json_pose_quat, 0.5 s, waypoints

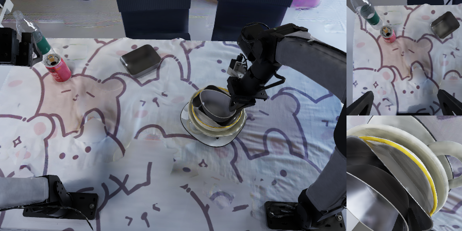R 281 -145 110, -17 30 -94, 13 -94 -32, 5. L 278 375 319, 46 0 -89, 0 -100 0, 92. Camera -77 -1 737, 46 4 -89, 5 -100 -2
{"right": {"position": [0.281, -0.145, 0.110], "rotation": [0.160, -0.981, -0.078, 0.071], "gripper": 0.005}, "left": {"position": [0.278, 0.375, 0.319], "rotation": [0.002, 0.971, -0.001, 0.239], "gripper": 0.092}}

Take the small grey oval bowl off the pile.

{"right": {"position": [0.286, -0.146, 0.177], "rotation": [0.161, -0.982, -0.079, 0.065], "gripper": 0.000}}
